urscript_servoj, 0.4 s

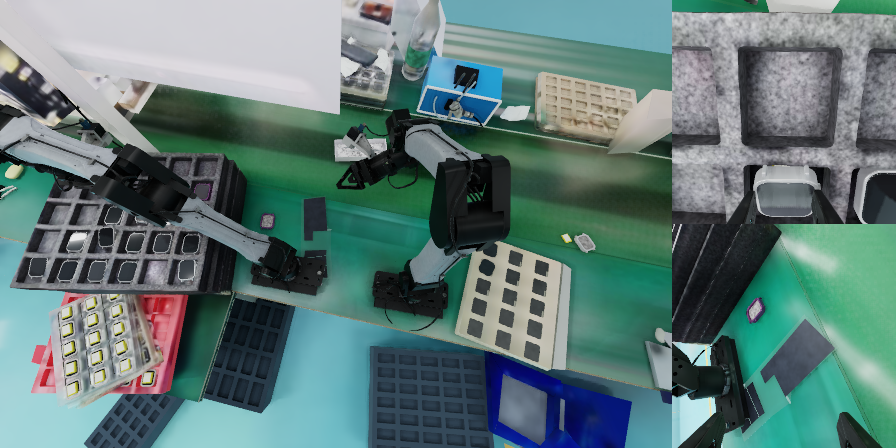R joints 18 97 64 -56 -53 -32, 237 48 129, -24 76 -60, 66 -33 -67, 72. L joints 80 133 138 -89 11 69, 111 618 170, 20 7 -98, 17 -98 -3, 37. Camera -120 14 765, 34 6 -94, 17 -98 0
servoj([0.3098, 1.6966, 1.1092, -0.9776, -0.9192, -0.5614]) # right
rq_move(60) # right
servoj([1.3959, 2.3169, 2.4060, -1.5608, 0.1884, 1.2120]) # left
rq_move(156) # left

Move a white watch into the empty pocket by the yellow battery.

rq_move(61) # right
servoj([1.4291, 2.3116, 2.3993, -1.5431, 0.3804, 1.2411]) # left
rq_move(193) # left
